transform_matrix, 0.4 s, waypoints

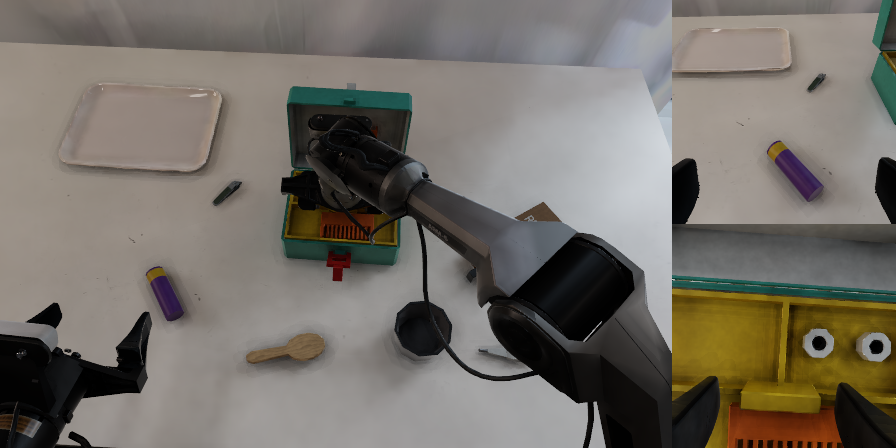R 400 16 77, 33 0 -94, -2 -100 -1, 67. L 175 288 153, 90 -5 -43, -5 -100 0, 100. Camera 6 10 693, 50 2 -87, 5 -100 1
right matrix: 0.944 -0.022 0.329 0.400 -0.022 -1.000 -0.002 0.016 0.329 -0.006 -0.944 0.077; gripper: 0.067
left matrix: 0.429 -0.051 0.902 0.175 -0.022 -0.999 -0.047 0.288 0.903 0.001 -0.430 0.153; gripper: 0.100

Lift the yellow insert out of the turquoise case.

right matrix: 0.943 -0.025 0.331 0.400 -0.024 -1.000 -0.006 0.015 0.331 -0.002 -0.944 0.075; gripper: 0.068
